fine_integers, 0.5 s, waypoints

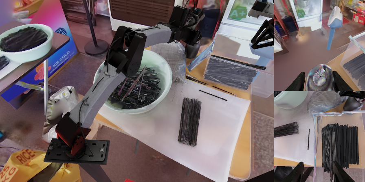R 333 -214 221, 8 54 -84, 90 -40 -18, 50. L 550 -70 112, 55 -71 -44, -79 -62 1, 50. Camera -185 172 574, 63 5 -78, 5 -100 -3
33263,-21418,22114,-22618,-13864,-5017,5048,55031,-7022,11211,20955,-10053,13003,4986

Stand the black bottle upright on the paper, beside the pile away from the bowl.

33281,-21401,22097,-22610,-13876,-5018,5032,52881,-7628,15252,21134,-10250,12707,760
